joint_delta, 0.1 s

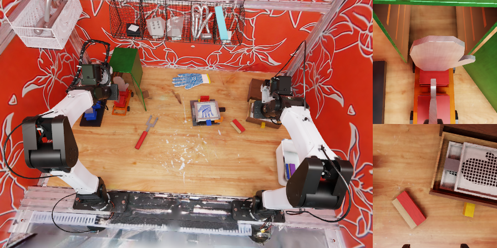R joints -1 84 68 -44 0 -1, 366 -307 169, 50 0 -87, 1 -100 1, 40. L joints 5 95 66 -20 6 3, 447 329 141, 66 -4 -75, -1 -100 4, 5. Camera -118 -13 857, 50 1 -86, 6 -100 2

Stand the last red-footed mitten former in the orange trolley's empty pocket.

L501479502491500500495
